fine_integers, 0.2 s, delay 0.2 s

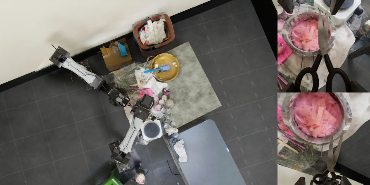R 244 -45 169, -10 18 -98, -81 -59 -3, 47. L 181 26 133, 36 -60 -71, -83 -55 4, 73. Camera 253 -49 1489, 3 7 -100, 92 -38 0
24382,-4544,16874,-26837,13669,2616,4656,18092,2650,13272,22962,-12095,9077,7307

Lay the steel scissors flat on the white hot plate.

22979,-4268,12535,-27051,14407,2642,4619,18305,2704,13373,23023,-12079,9145,3288
